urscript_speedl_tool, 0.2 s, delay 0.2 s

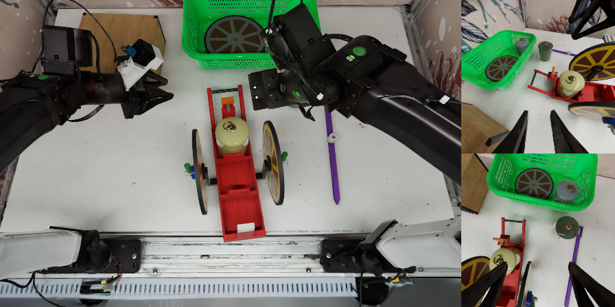R 98 491 321, -11 85 52, 98 -1 22, 87. L -142 518 333, 78 54 33, 37 2 -93, 31. Camera 700, 0 94 34, 100 0 0

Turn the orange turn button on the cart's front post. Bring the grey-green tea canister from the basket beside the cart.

speedl(in_tool([-0.058, 0.173, 0.121, 0.25, 0.10, -0.34]), a=5) # right
rq_move(0) # right
speedl(in_tool([0.143, -0.001, 0.112, -0.35, -1.00, 0.27]), a=5) # left
rq_move(165) # left
